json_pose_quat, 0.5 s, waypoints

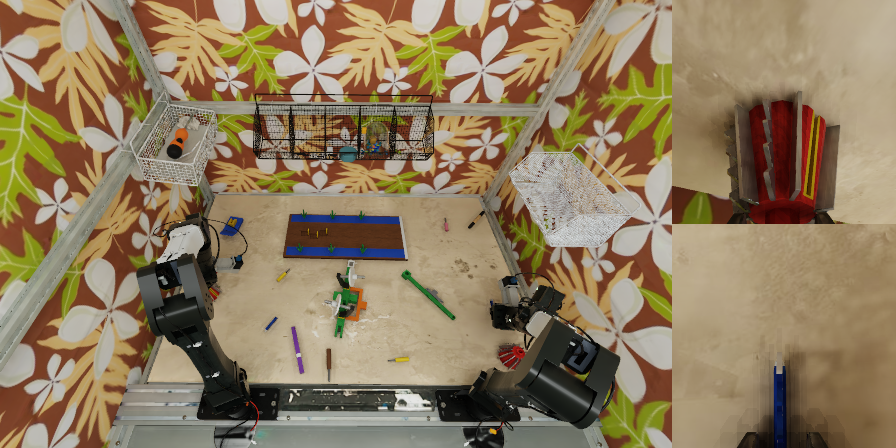R 245 -438 14, 53 -4 -84, -5 -100 1, 23. L 306 464 66, -11 24 -97, -90 -44 0, 34. Camera -109 64 874, 63 0 -78, 0 -100 1
{"right": {"position": [0.245, -0.438, 0.014], "rotation": [0.013, 0.960, -0.024, 0.278], "gripper": 0.023}, "left": {"position": [0.306, 0.464, 0.066], "rotation": [0.071, -0.840, 0.526, 0.111], "gripper": 0.034}}

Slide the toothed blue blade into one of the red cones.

{"right": {"position": [0.243, -0.437, 0.014], "rotation": [0.011, 0.960, -0.024, 0.278], "gripper": 0.000}, "left": {"gripper": 0.000}}
